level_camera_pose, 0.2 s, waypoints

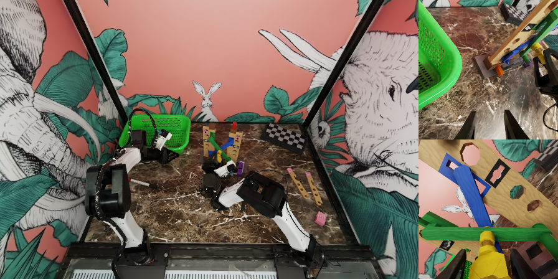R 48 745 508, 28 -2 96, 57 81 -15, 51. L -159 737 521, 76 53 37, 63 -45 -63, 32. Camera 879, 1 77 64, 100 -1 0
R512686377528498596557581485051 L460684380576553537563455437032

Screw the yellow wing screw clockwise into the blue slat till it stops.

R511686377528498596591533475051 L460684380576553537563455436032
